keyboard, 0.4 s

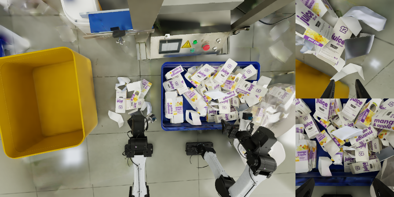R 485 749 -203, -1 89 45, 100 0 1, 95. L -21 886 -215, -13 96 26, 38 29 -88, 35. Camera 1063, 6 99 -11, 100 -6 0

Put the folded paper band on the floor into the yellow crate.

L> a3 f42 w11
